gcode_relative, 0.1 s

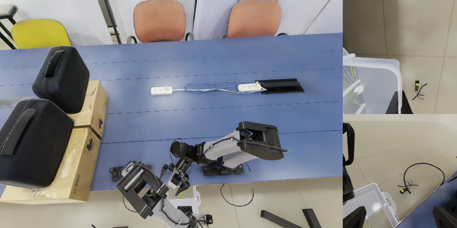R -81 48 67, -68 62 -40, 59 78 21, 92. L -196 -30 -59, 16 -14 -98, -99 1 -17, 2. Camera -182 19 835, 54 0 -84, -5 -100 -3

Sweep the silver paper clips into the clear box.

T1 G91 G1 X10.2 Y-6.6 Z5.0 A-2.0 B-0.7 C-2.5 S92.0
T2 G91 G1 X0.0 Y0.0 Z0.0 A0.0 B0.0 C0.0 S0.0
